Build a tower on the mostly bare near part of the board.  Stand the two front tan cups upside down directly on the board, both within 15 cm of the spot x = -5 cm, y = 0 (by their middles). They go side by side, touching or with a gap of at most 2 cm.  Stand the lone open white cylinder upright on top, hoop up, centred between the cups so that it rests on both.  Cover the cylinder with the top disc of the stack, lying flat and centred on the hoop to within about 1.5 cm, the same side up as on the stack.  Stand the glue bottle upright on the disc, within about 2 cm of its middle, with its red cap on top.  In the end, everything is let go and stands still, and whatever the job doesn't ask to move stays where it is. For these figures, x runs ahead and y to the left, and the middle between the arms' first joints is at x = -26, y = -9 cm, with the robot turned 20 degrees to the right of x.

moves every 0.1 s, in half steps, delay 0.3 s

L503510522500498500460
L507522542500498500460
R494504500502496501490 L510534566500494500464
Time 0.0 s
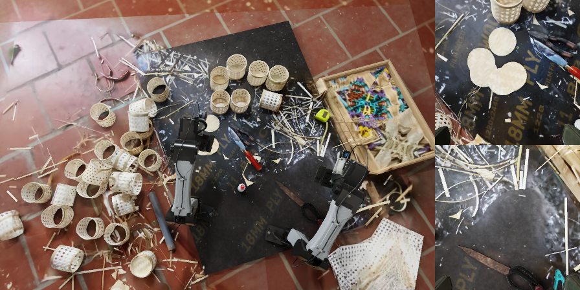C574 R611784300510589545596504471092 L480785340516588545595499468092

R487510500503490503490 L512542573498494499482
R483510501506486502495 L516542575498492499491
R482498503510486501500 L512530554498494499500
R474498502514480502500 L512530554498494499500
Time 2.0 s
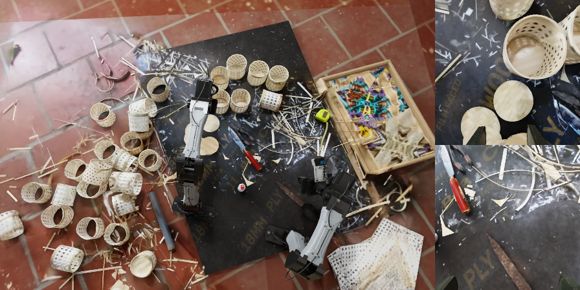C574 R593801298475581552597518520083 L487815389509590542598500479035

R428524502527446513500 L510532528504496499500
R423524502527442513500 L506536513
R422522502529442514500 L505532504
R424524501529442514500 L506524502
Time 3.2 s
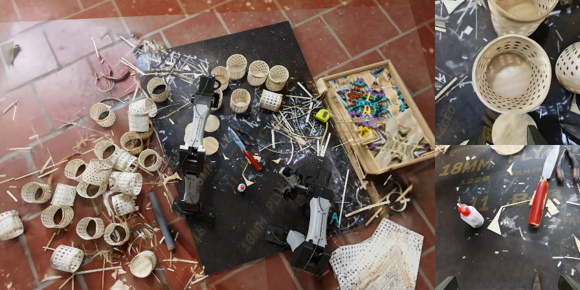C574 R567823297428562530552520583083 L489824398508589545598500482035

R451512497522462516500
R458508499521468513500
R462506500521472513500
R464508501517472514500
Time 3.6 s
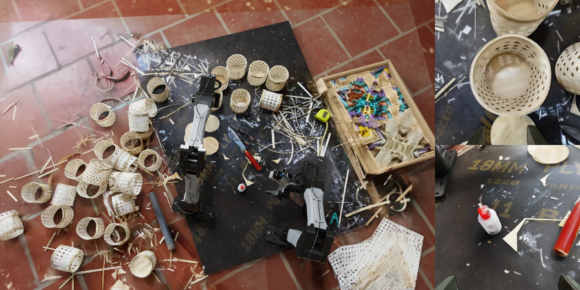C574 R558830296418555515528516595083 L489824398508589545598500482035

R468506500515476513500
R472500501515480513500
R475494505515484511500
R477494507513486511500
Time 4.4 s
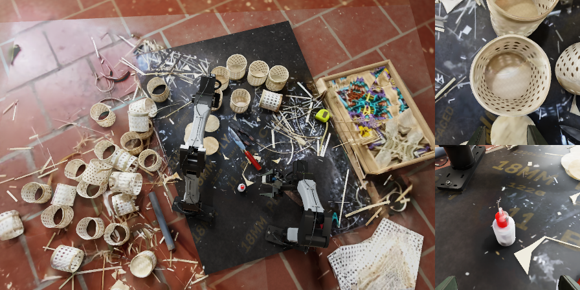C574 R551835295413550501507510599083 L489824398508589545598500482035

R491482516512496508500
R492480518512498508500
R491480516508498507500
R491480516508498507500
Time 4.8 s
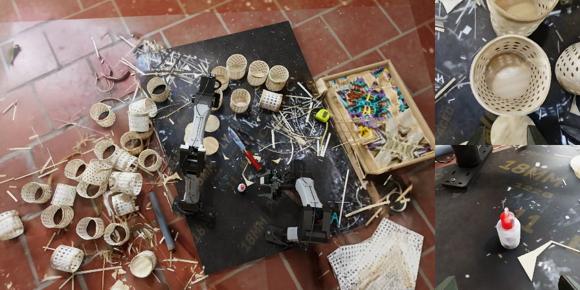C574 R550837294413549498503509600083 L489824398508589545598500482035

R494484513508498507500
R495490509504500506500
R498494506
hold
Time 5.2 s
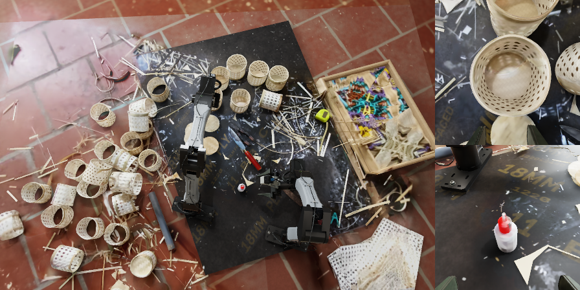C574 R549835296412547499502507600083 L489824398508589545598500482035

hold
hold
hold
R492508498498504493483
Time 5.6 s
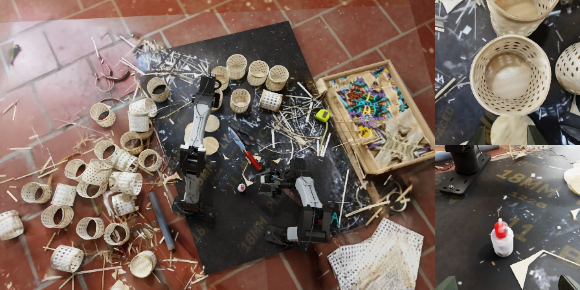C574 R548834297411546500502505600083 L489824398508589545598500482035

R484512497497510489483
R469524486490520480492 L479492508500496500500
R460534474481532473500 L456484517500490500500
R457544471473540468500 L452500539502488501500
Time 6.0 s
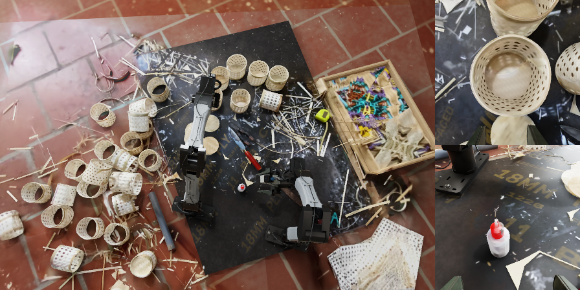C574 R547835299412547502502500600067 L489824398508589545598500482035

R462552473465548465500 L448514557504488499500
R485550482467544472500 L464518545503492499500
R495550490473544474500 L483532545
R494550494479542474500 L497536549
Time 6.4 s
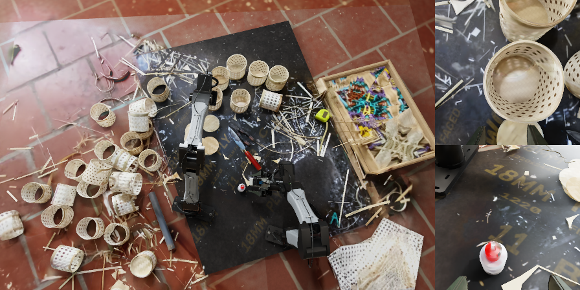C574 R537837296418556510510496599067 L483826403506589545599500487035

R492544491485536476500 L500534546
R499548497487530481500 L498542531
R501554503492524485500 L498544525
R504556501491518489500 L497536516
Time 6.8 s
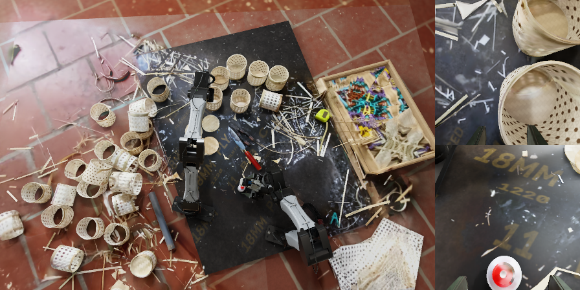C574 R532843294426566515523503597067 L482835409505590544599500488035

R509558492489514488500 L496544501
R513540492492512491460 L496538494494500500466
R513528492494510492460 L496526492494498500466
R515522492496510492479 L496514494496500501490
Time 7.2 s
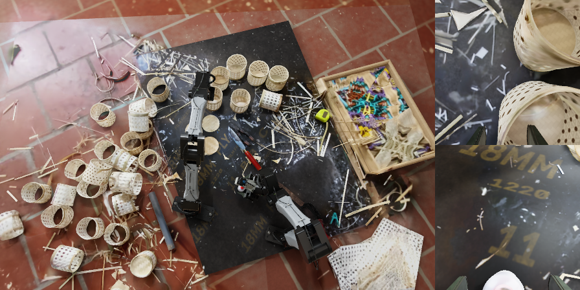C574 R529848296430568519529503596067 L482840413506588548599500488035

R515520492496508494492 L500514494496500499494
R515520492496508494492 L497514495496500499494
R516520490496506494492 L498514493496500499494
R511498499499506496490 L499486497501500498494
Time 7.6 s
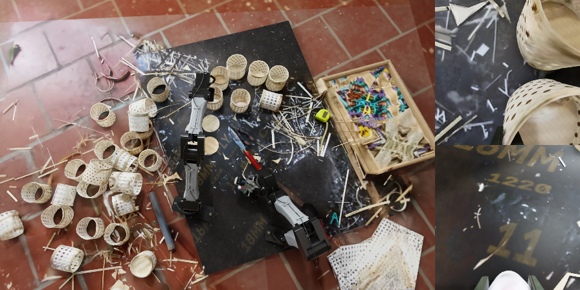C574 R529849296430569520531504595032 L482841413504588547599501489007

R506478506503506497490 L499458502505500497494
R532462506501508496490 L492438485503500499494
R554450509499508496490 L486416466498500499494
R557440519503508499490 L483404463
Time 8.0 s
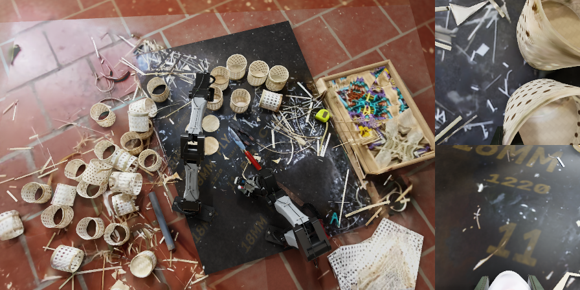C574 R530849295431569521532504595032 L482841413504588547599501489007

R559442538513510504490 L471400459509500499494
R561448545518512508490 L461402452516500497494
R570458542516516507490 L455410437514502496494
R547464530515508507490 L466422455514502496494
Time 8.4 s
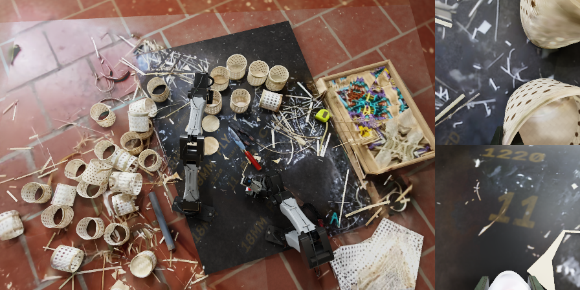C574 R540846293437575520541510591032 L479839406503592540599501490007

R548468526513508506490 L488436454513504498494
R560470524511512506490 L506448443513506498494
R574470530511516506490 L512452426511506497494
R550468527513510504490 L510444449513504498494
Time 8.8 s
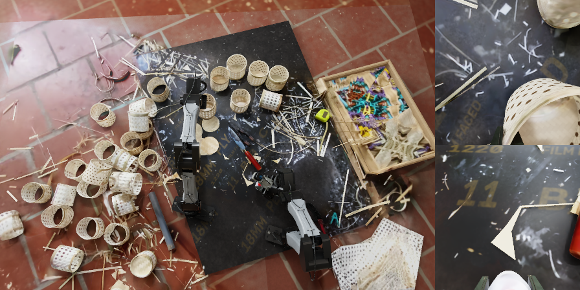C574 R551845298439574529550508586032 L472834397503591541600501491007

R551468529515508505490 L522444451514504496494
R562466531513512504490 L533450443514504496494
R577468536513516504490 L543458426511504497494
R554468534514510502490 L538454447513502498494
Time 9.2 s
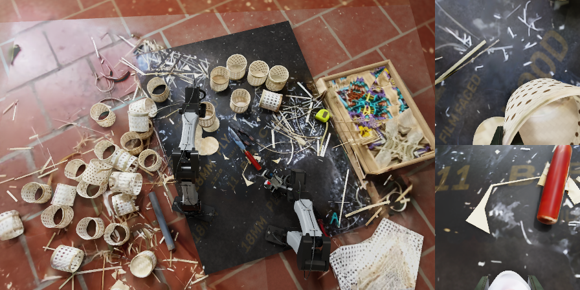C574 R562845299443574535560508579032 L472833386503591541600501491007

R557470533514510502490 L536452449513500498494
R565470534511512504490 L534458442513498498494
R581472537511518504490 L539464426511498499494
R558470534512510502490 L529460449513496500494
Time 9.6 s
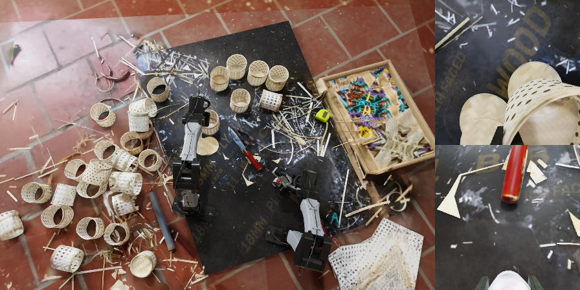C574 R573845302448574542569507572032 L478833375505591541599500488007

R559470532512510502490 L526462452513496500494
R569472533512514502490 L527466444511496499494
R585472536512520502490 L534470427511496499494
R563472531513512500490 L526466447511496499494
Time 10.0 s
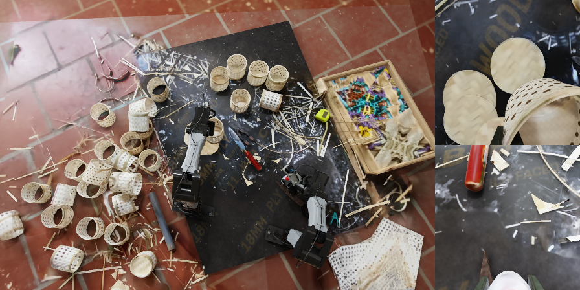C574 R584844305452574548576508564032 L483832365505591542599500487007

R559484532513506500490 L524468447511494499494
R563496533513504500490 L524474438509494499494
R575506535513506500490 L532478422506496500494
R559496532513502498490 L522474444509494499494
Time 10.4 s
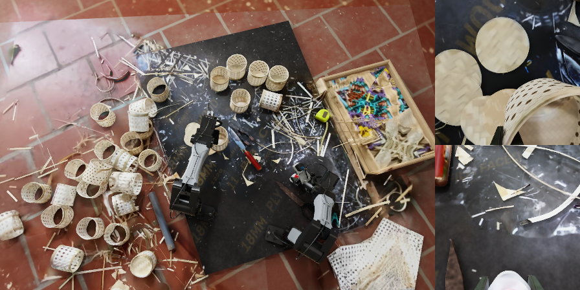C574 R594845307457574552583508555032 L488831355506590543599500487007

R539492528515498499490 L520476445509492499494
R534500524512496495490 L520480437508492501494
R534510519510498495490 L527482423506494500494
R532510517507498492490 L517478447509492499494
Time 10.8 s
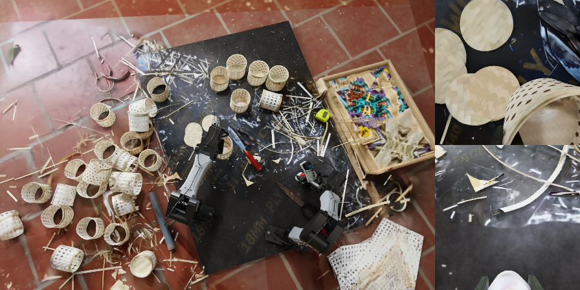C574 R601848309458572555585510552032 L494831344506590543599500486007

R528514511505500491490 L517480449509490499495
R527518509502500488490 L520482439509490499495
R526520504499500489490 L524484426509492499495
R523522501497500489490 L514482450509490497495
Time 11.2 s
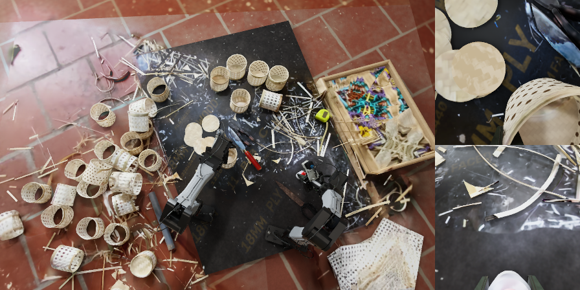C574 R602848311455568558584510554032 L499831333505590543599501485007

R523520501497500489514 L511492453509488497495
R523522499497502489509 L512506445509488497495
R521518499495502490500 L515514433508490496495
R515504501500500494532 L510526444508488496495
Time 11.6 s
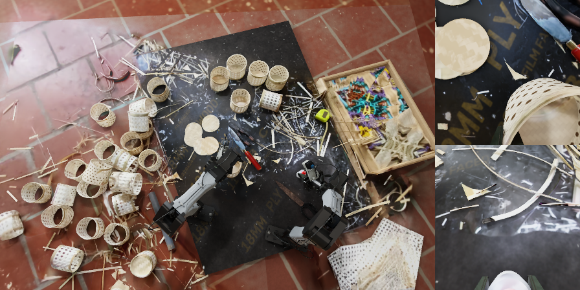C574 R603849312455567559584508554036 L504831322505590543599502484007

R510498501503500497533 L504540455510486495495
R508494502503500499515 L499528477510486495495
R514470488 L497510495510488495495
R521446473 L499498508511490493495
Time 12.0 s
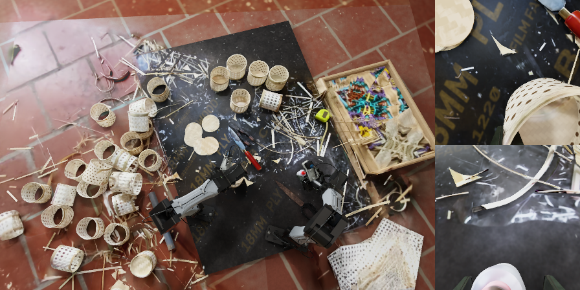C574 R605852311459571557584506553074 L507839311504590542599503483007

R528436480507498498500 L499500508508494494495
R532416487517494493500 L499498508508494494523
R528410480517492493500 L499498508508496496523
R525406475516492495500 L496498505506496500515
